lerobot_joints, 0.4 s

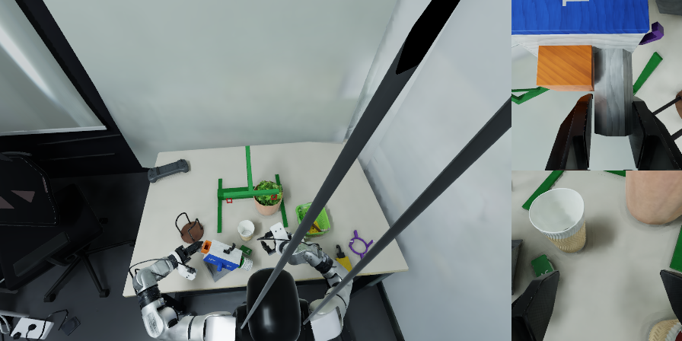R joints -47 -40 29 -23 98 55 -55, 313 -34 113, 68 37 -63, 46 -89 -3, 81. L joints -16 72 19 26 65 -81 11, 284 245 151, 64 -67 -38, -1 49 -87, 24. Camera -59 41 1023, 62 -3 -78, -6 -100 -1
{"right_j1.pos": -47.2, "right_j2.pos": -40.1, "right_j3.pos": 28.7, "right_j4.pos": -23.0, "right_j5.pos": 98.2, "right_j6.pos": 55.3, "right_j7.pos": -55.0, "right_grip.pos": 99, "left_j1.pos": -15.8, "left_j2.pos": 71.5, "left_j3.pos": 19.3, "left_j4.pos": 26.2, "left_j5.pos": 65.5, "left_j6.pos": -81.4, "left_j7.pos": 11.0, "left_grip.pos": 29}

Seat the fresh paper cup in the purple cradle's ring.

{"right_j1.pos": -56.8, "right_j2.pos": -27.9, "right_j3.pos": 36.1, "right_j4.pos": -8.7, "right_j5.pos": 90.8, "right_j6.pos": 54.9, "right_j7.pos": -53.6, "right_grip.pos": 99, "left_j1.pos": -14.4, "left_j2.pos": 72.1, "left_j3.pos": 18.2, "left_j4.pos": 28.3, "left_j5.pos": 70.2, "left_j6.pos": -81.4, "left_j7.pos": 17.0, "left_grip.pos": 0}
